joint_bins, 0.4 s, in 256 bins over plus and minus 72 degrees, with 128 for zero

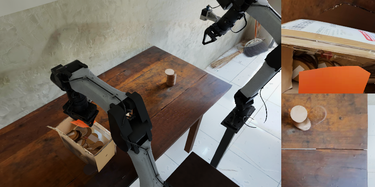R joints -12 77 99 -85 -5 -11, 274 -354 308, 46 0 -89, 0 -100 0, 95. L joints 2 111 111 -85 2 74, 378 321 183, 8 -2 -100, -95 -32 -7, 64. Camera -129 535 812, 50 -52 -69, -71 -70 1

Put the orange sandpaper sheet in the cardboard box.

128 128 128 128 128 128 255 130 128 128 127 128 131 102
